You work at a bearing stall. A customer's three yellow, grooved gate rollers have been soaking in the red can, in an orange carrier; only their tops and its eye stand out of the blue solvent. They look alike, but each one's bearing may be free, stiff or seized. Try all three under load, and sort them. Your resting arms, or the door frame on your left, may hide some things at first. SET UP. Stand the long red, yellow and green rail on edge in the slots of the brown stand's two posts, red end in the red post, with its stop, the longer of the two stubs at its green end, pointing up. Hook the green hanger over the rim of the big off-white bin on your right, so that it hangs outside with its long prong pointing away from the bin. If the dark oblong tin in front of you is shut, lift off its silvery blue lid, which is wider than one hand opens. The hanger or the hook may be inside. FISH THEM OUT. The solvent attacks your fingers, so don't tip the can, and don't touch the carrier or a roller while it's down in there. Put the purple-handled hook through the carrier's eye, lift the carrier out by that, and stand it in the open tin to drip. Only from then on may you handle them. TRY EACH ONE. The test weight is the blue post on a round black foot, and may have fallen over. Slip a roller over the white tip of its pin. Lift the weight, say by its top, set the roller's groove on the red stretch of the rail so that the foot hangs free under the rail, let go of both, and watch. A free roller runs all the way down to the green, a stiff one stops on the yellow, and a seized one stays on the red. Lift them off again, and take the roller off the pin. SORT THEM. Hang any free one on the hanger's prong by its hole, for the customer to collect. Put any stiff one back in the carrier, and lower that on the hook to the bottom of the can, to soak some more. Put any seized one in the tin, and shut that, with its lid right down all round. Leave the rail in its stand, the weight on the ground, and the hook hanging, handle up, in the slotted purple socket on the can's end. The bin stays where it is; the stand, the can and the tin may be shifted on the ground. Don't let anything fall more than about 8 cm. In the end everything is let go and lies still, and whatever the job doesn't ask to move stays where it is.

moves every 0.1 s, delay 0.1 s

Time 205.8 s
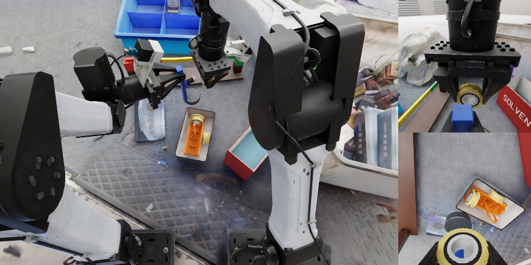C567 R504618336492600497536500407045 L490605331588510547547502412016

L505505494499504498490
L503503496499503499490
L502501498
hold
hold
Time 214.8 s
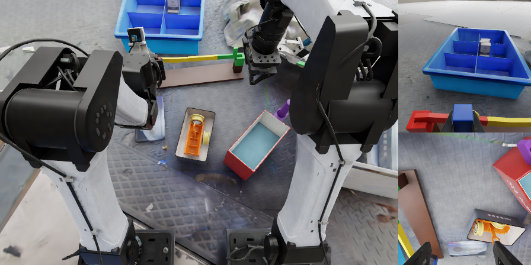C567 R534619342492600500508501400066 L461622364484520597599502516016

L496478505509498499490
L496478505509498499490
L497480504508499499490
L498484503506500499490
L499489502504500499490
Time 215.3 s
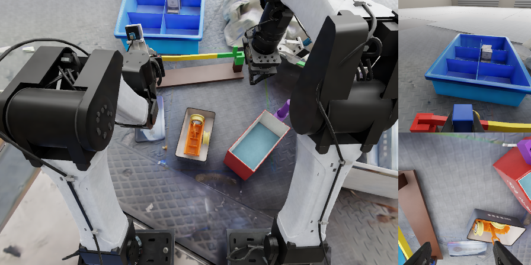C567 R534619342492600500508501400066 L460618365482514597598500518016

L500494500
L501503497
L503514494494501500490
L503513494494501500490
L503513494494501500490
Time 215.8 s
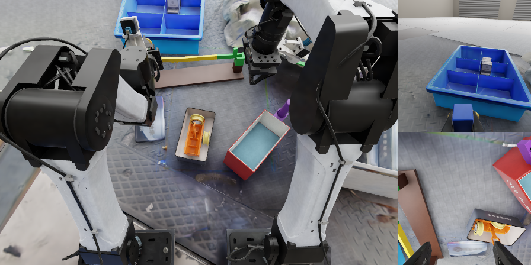C567 R534619342492600500508501400066 L459613367482508598598498519016

L502512496494502501490
L502510498494503501490
L503511498494503501490
L502510498494502501490
L502510498494502501490
L502511498494502501490
L502510498494502501490
L502510498495502501490
L502510498495502501490
L502510498495502501490
L502511498494502501490
L502511498494502501490
L502511498494502501490
L502511497494502501490
L502511498494502501490
L502511498494502501490
L502511498494502501490
L502511498494502501490
L502511498494502501490
L502511497494502501490
L502511497494502501490
L502512497494502501490
L502512497494502501490
L502512497494502501490
L502511497494502501490
L502511497495502501490
L502511497495502501490
L503510497495502501490
L503508497496501500490
L502506497497501500490
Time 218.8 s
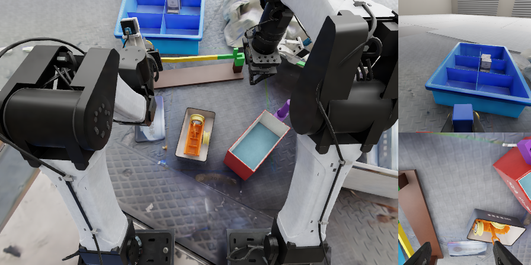C567 R534619342492600500508501400066 L459615367483511598598499517016

L501503498
L501501498
L501500498
hold
hold
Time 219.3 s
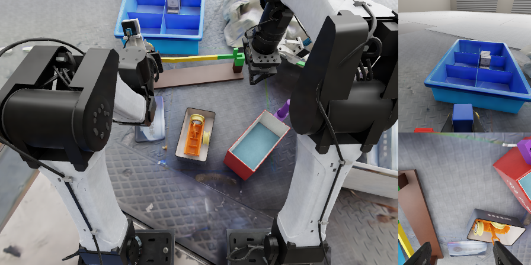C567 R534619342492600500508501400066 L459616366484513598599499517016

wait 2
L500505500
L500508500499500500490
L500509500
L500512499498500500490
L500514499497500500490
L500517499497500500490
L500519499496500501490
L500520499496500501490
L500520499496500501490
L500519499496500500490
L500519499496500500490
L500520499496500500490
L500518499496500500490
L500512499
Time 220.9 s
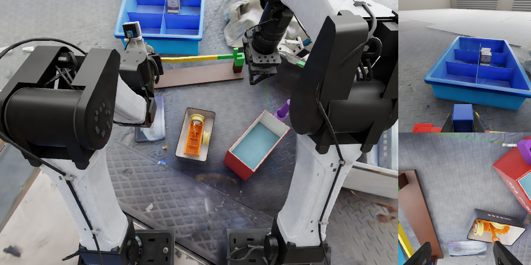C567 R534619342492600500508501400066 L459620366484516597599500517016

L500504500
hold
hold
hold
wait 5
L500501500500499500529
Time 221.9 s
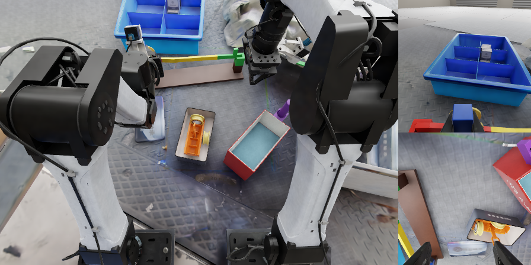C567 R534619342492600500508501400066 L460620366484516597599500516016

L500501500500500500529
L500502500499500500523
L500508499496500501500
L501510499496500501500
L500510499496500500500
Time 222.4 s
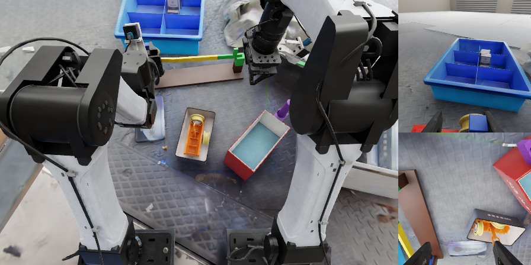C567 R534619342492600500508500400066 L460618366484512598599499516044

L504499485497500500500
L508488472499500500500
L513485461497499500500
L515479463498499499500
L512480471498498498500
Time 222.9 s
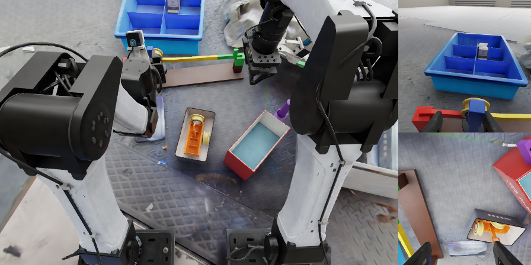C567 R534619342492600500508501400066 L464616357485516598599501515044

L518481474495498498500
L526482473492499499500
L522486479493499500500
L509495485494498500500
L495510490494496500500
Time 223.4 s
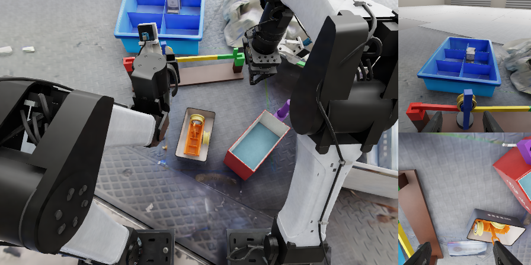C567 R534619342492600500508501400066 L474606351488518598599499512044

L492512493494496500500
L493507494497497500500
L495505495
L496502495
L497499497
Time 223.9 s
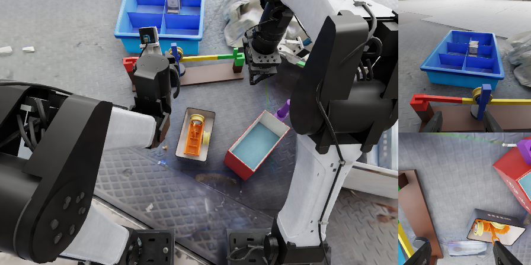C567 R534619342492600500508501400066 L473610349485523596599501515044

L498497499
L499495500
L499496500
L499497500
hold
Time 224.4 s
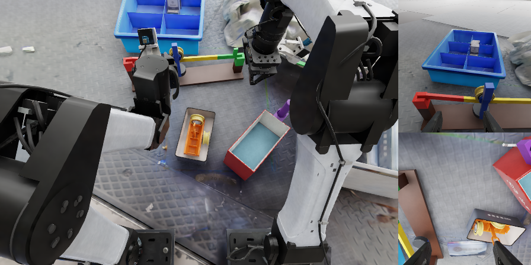C567 R534619342492600500508501400066 L472609348484523596599500516044

hold
hold
hold
hold
hold
